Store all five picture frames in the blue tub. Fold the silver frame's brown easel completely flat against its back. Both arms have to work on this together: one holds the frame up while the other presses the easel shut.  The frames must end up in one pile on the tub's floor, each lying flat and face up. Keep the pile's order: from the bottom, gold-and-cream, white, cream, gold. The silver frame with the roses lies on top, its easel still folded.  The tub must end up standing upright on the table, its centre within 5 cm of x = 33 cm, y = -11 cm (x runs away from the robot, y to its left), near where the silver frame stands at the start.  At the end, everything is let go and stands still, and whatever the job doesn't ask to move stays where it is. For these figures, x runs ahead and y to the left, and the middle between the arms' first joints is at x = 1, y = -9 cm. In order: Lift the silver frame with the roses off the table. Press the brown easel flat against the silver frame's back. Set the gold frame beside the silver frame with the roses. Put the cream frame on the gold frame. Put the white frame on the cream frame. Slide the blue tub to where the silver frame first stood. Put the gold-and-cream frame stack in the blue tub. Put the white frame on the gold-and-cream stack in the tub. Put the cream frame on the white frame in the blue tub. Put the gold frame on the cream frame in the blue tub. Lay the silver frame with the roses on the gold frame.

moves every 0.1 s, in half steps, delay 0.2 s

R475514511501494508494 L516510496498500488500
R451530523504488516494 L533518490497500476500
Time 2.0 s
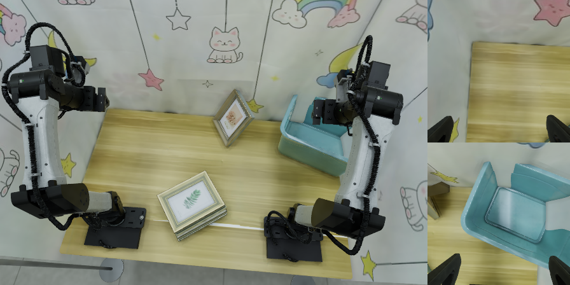C563 R583663355509588546599496487094 L408662362503587549600497499094

R441534526505486520500 L541520488498500470500
R430528534511484523493 L553514487501498462492
R426518538515486524493 L559506486507498459492
R430514536517486524500 L557500486507498461495
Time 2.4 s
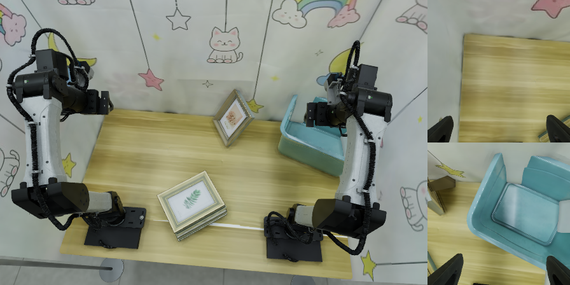C563 R576670357500590543600503493086 L412668360511589544599488500091

R424514536518486526493 L559500488506498457500
R422514539518486528493 L561502492506498455500
R426510536518486526500 L557502492506498457500
R424510538518484526493 L559500490506498457492
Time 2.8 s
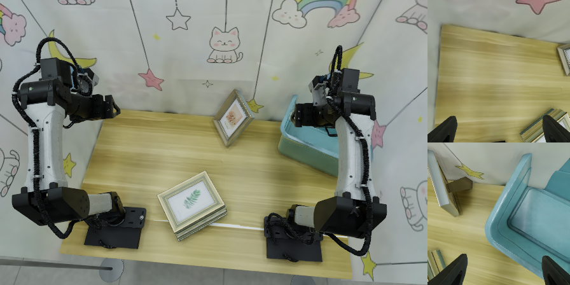C563 R566677361487588545599514501076 L419671358525587543596472502086

R423512541518484528493 L561498492508498455492
R426510538516484526500 L559496490506500457500
R422514539516484528493 L561498490506500455500
R421518543516484530493 L563496491506500453500
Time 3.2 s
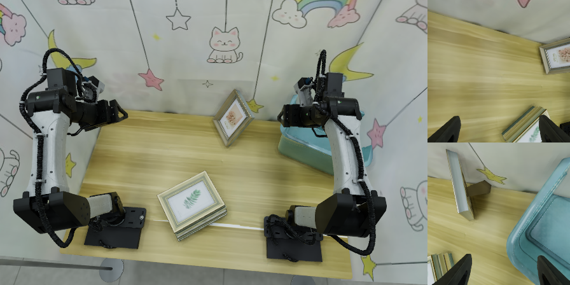C563 R556681365476585546597523508070 L424675356537583542590458505079

R425522540512484529500 L559496492506500457500
R423524543512484529493 L561492492506500455492
R420520547512482531493 L565492491508500453492
R423518543512484529500 L561492492506500457500
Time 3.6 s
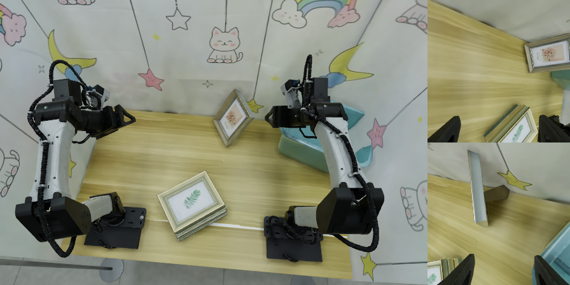C563 R546687369463580547593533516062 L430679354549576542581443508077

R446506532511488523500 L565494489505502451500
R466492521510492515500 L571494490507500447500
R480484515510496511500 L555490493506502457500
R485486510507496507500 L556482494508502457492
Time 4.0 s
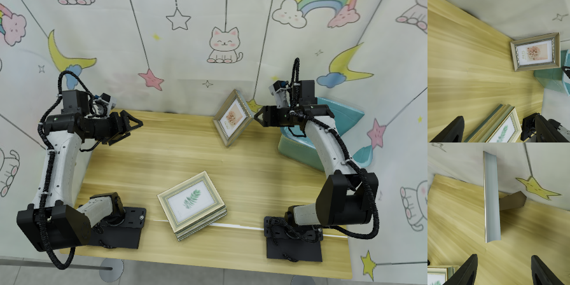C563 R538691373452574547588542523057 L439684351563565542567427512072

R487490506503496508500 L551476501511502458492
R486492504503496506500 L554486493507504459495
R486492504503496506500 L542478494508504467500
R488492504503496506500 L536472499508504471500
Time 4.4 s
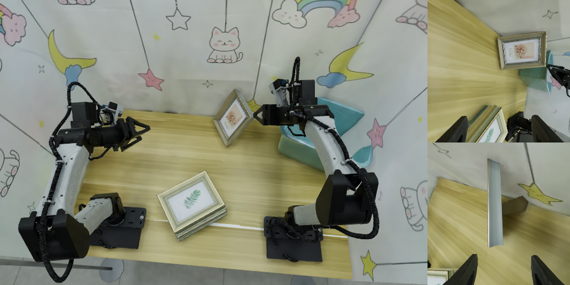C563 R537690374451573548587543524057 L445687349572555542554417514064

R488492504503496506500 L532472500510504472500
R488492504503496506500 L531478494508504473500
R488492504503496506500 L529478494507504475500
R488492504503496506500 L529476494507506477500
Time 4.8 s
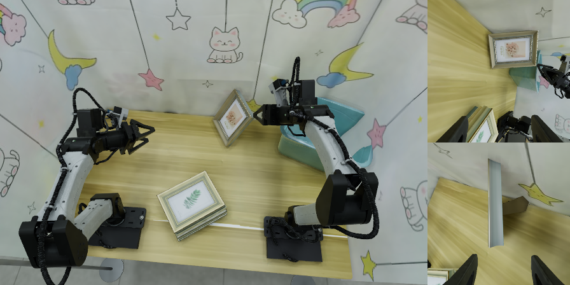C563 R537690374451573548587543524057 L448688349577547544546412515064

R490494503 L529474494509506477500
R492496501 L527478492509506477500
R494498501 L521476493509506481500
L518470496508506487500
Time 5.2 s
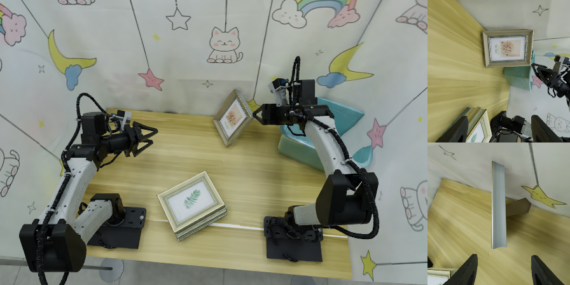C563 R536689374449571548586544526057 L451689348579542544540410516064

L514468498509506491500
L512472496509508493500
L510474497509508493500
L509474495509508493500
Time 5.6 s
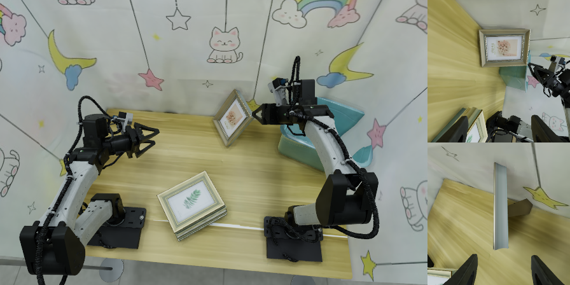C563 R536689374448571548586544526057 L452689348580540544536408517064

L509474495509508493500
L509474495509506493500
L509474495509506493500
L509476495509506495500
L509478495509508495500
L509478495509508495500
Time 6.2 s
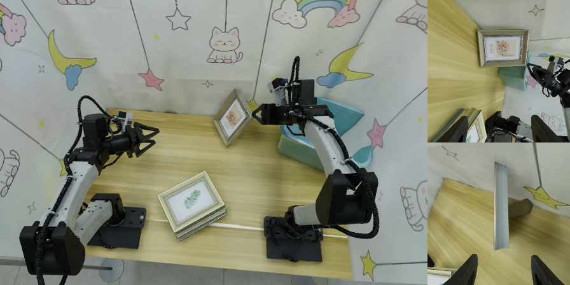C563 R536689374448571548586545526057 L452688349581539545535408516064

L509478495509508495500
L509478495509508495500
L509478495509508495500
L509478495509508495500
L507480495507506495500
L505484495506506497500
L504488497506504497500
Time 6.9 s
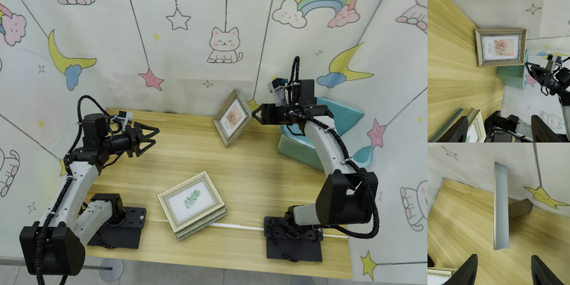C563 R536689374448571548586545526057 L453687348582537544534407514064

L502490498
L502492500
L502494500
L500494500
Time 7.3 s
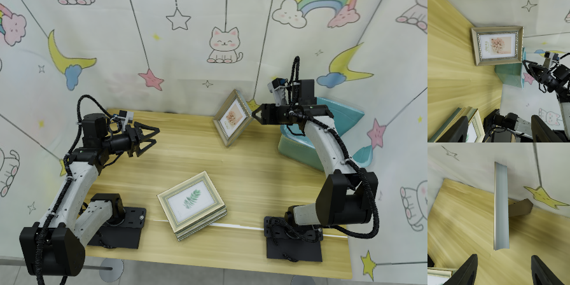C563 R536689374448571548586545526057 L453686348583536543533407513064

L500494498
L500496498
L500496498
L500496500
hold
L500496500
L500496500
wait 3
R489514510
R480526517
R471538526
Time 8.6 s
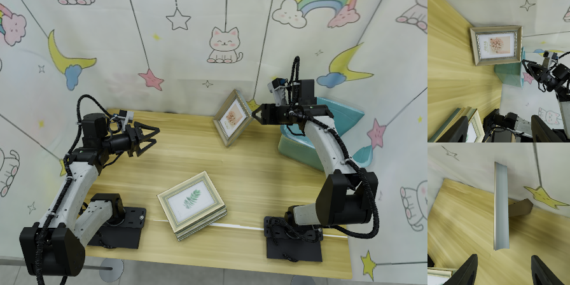C563 R536689374448571548586545526057 L453686348583535543533406512064

R471542528
R476542530
R478538529
R480536531504506499500
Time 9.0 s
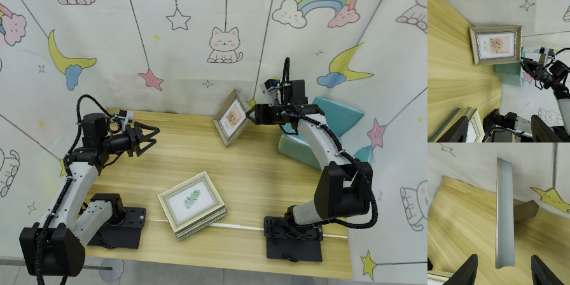C563 R530695377447572546585545527057 L453686348583535543533406512064

R480536531504506499500
R489526524
R496514515
R503506508504504497487
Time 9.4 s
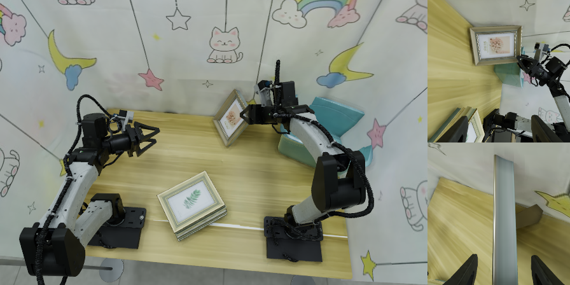C563 R526700381448572546585545526057 L453686348583535543533406512064

R505504505502502498487
R504506503502502498475
R504506501500502498482
R504506501500502498476
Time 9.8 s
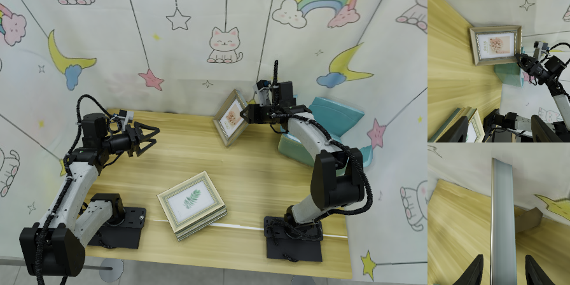C563 R526700382448571547585545526036 L453686348583535543533406512064

R504504501500502498485
R504504501502502498492
R504506501500502498492
R504504501500502498492
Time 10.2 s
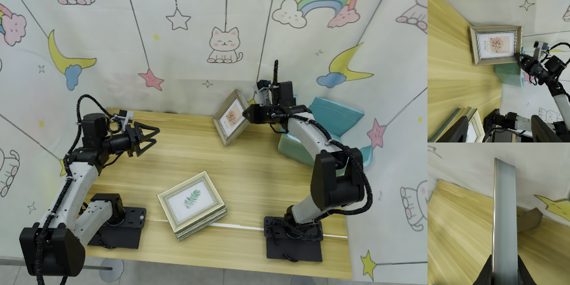C563 R526700382448571548586545526020 L453686348583535543533406511064

R504504501500502498480
R504504501
R502492488
R502478473
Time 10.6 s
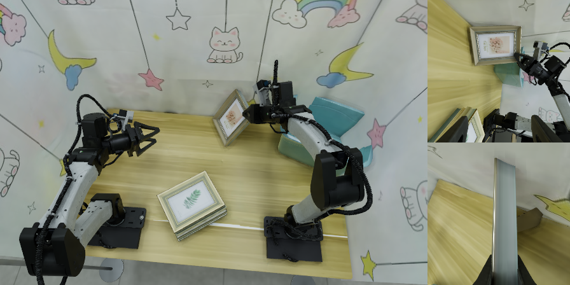C563 R526700382448571548586545526020 L453686348583535543533406511064

R501464462
R501452447
R500440443
R501434445
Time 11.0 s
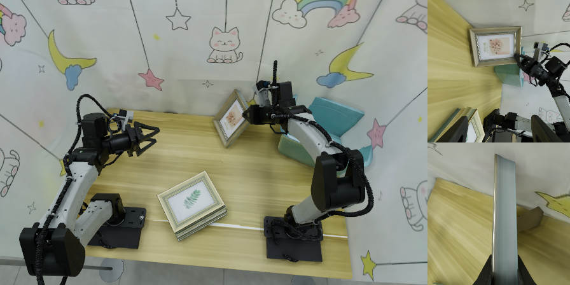C563 R526699379450573547587544525020 L453686348583535543533406511064

R501424447
R499414448
R497400450
R496382456509500505490
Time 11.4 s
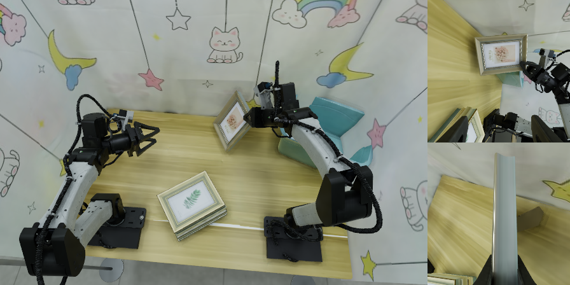C563 R525693371451574545587544523020 L453686348583535543533406511064

R488378457511500505490
R480384454509500505490
R462398455506504503490
R452410456506510503490
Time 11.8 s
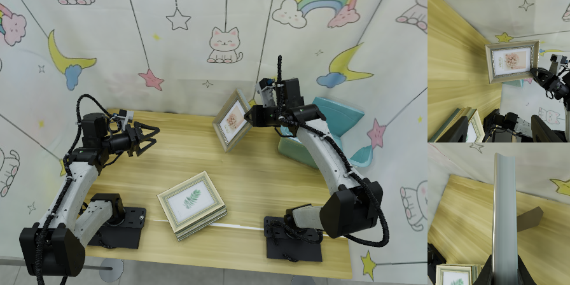C563 R523679366450573546586544525020 L453686348583535543533406511064

R443420463506516503490
R442424472507520505490
R443424481509524507490
R442424490511526507490
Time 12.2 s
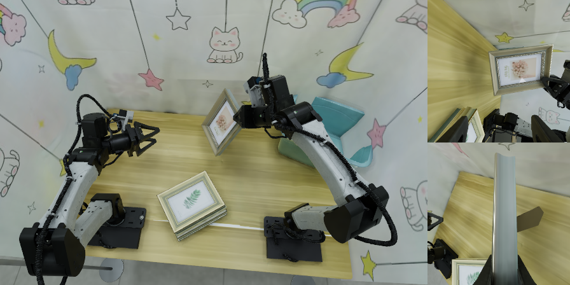C563 R511672358451575544587543524020 L453686348583535543533406511064

R441432494509526505490
R439438498507526505490
R441442500507528505490
R450444501509526505490
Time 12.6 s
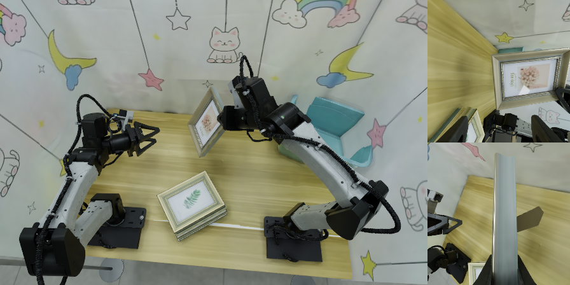C563 R498665354453574548588543520020 L453686348583535543533406511064

R466448505509524505490
R477460507509522505490
R483470508509520505490
R489474510509514505490
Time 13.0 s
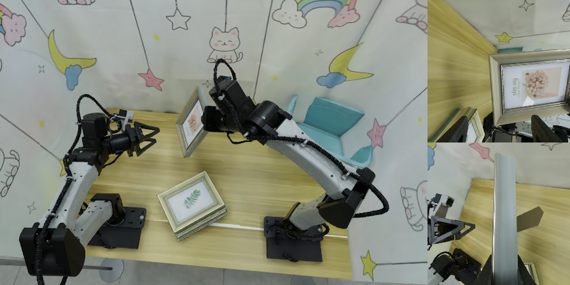C563 R489661352456574551589543514020 L453686348583535543533406511064

R489476510509512505490
R491474511511510507490
R489474512511508507490
R491470511511506509490
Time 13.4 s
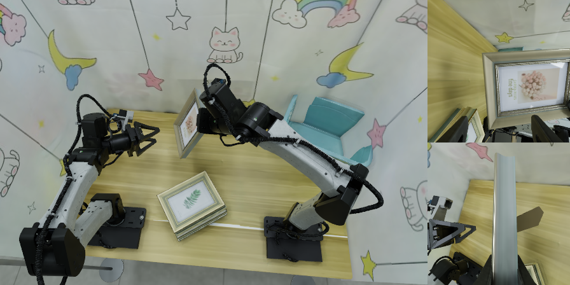C563 R487663351459575551590542511020 L453686348583535543533406511064

R492474513511508509490
R490476513511508509490
R485480512511506509490
R482482515511506509490
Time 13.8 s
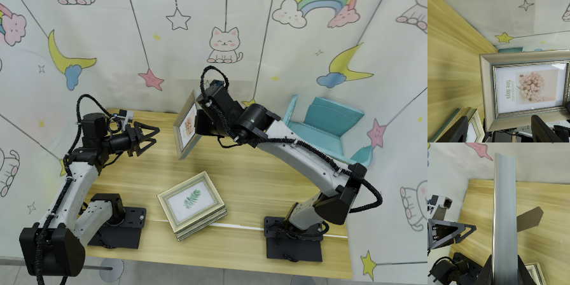C563 R486664350459576551590541510020 L453686348583535543533406511064

R486482516511506509490
R490480517511506509490
R494478519511506509490
R496478519511506509490
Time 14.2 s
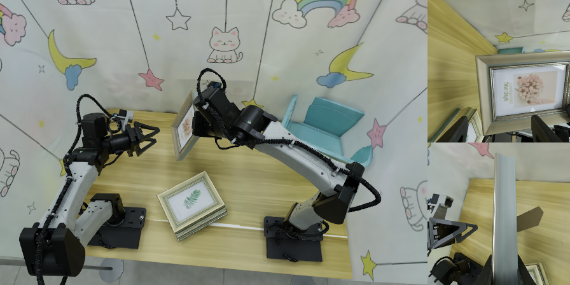C563 R484664350459576551590542510020 L453686348583535543533406511064

R496478519511506507490
R496478517511506507490
R496478517511506507490
R496478517511506507490
R496478517511506507490
R496478517511506507490
R496480515511504507490
R496480513509504507490
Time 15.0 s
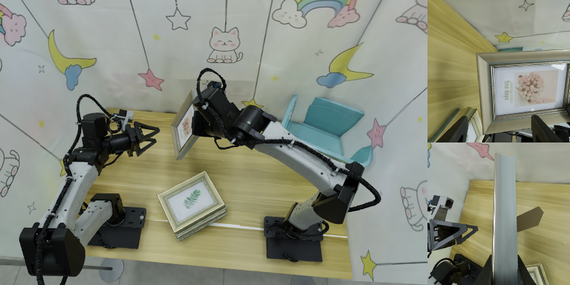C563 R484664350460575553590542510020 L453686348583535543533406511064

R495482511509504507490
R497484510507502505490
R497484510507502505490
R497484510507502505490
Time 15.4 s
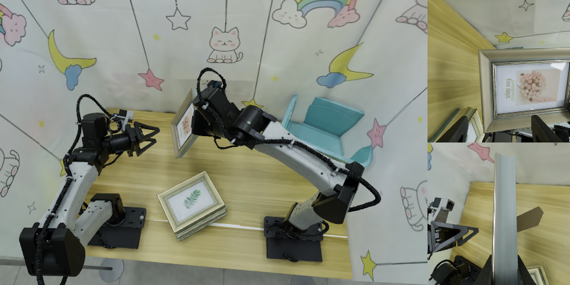C563 R484663351459574553590542510020 L453686348583535543533406511064

R497484510507502505490
R497484510507502505490
R497484510507502505490
R497484510507504505490
R499488508507504505490
R501490506
R503492504
R504494501
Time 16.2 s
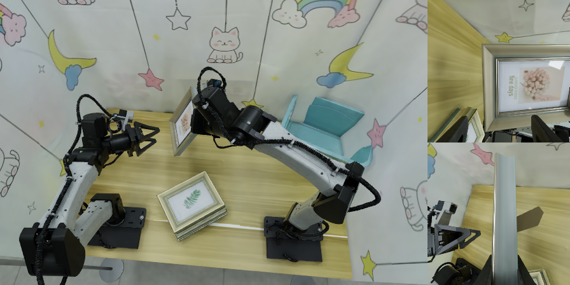C563 R483662352459572556589544510020 L453685348583535543533406511064

R504496499
R504496499
R504496499
R504496499
R504496499
R504496499
R504496499
R504496499
R504496497
R504494497
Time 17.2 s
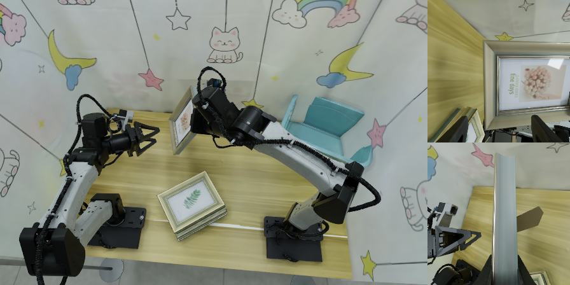C563 R483662352459572556589544510020 L453685348583535543533406511064

R504492497
R504492497
R504492497
R504492497 L515510504
R504492497 L529520508501500504500
R504492497 L540530515
R504492497 L537546523499496506500
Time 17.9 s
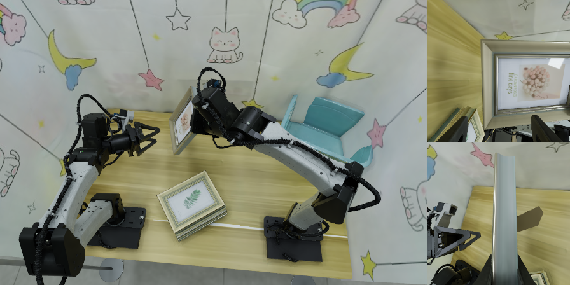C563 R483663352459572556590543510020 L455685347585534541533406509064

R504492497 L534554530497490506500
R504492497 L533552532499490506500
R502492498 L532546530501488504495
R502492498 L528538529502486502495
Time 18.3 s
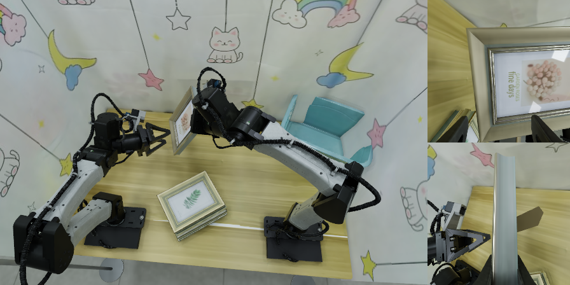C563 R483663352459572556590543510020 L462689348585536538536407507064

R500494500 L528534529502486502500
L528534527500486500500
L515528524500486500500
R496496499 L504524518498488500500
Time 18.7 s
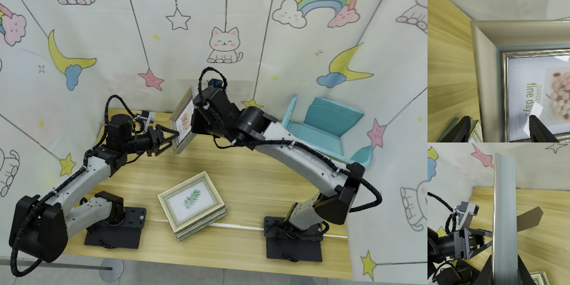C563 R484662352460571557590543510020 L469694350585537538537407506059

R491494495497496504490 L498522512498488500500
R491494493497494504490 L495522509496490503500
R491494495497494504490 L495524507494492503500
R491494495499494504490 L495526505494492503500
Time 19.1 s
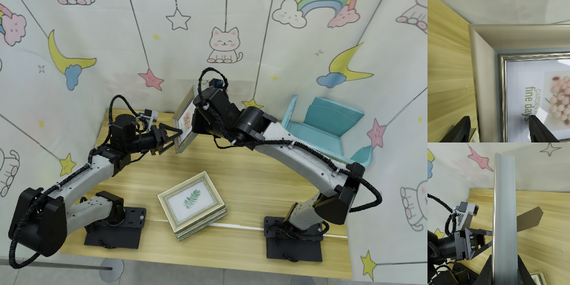C563 R484662353461572558590542509020 L470694351584535540537407505059

R491494495499496504490 L495526505494492503480
R493494495499496504490 L495526505494492503480
R491494495499496504490 L495528505494492503469
R489494495497496504490 L496526503492494503478
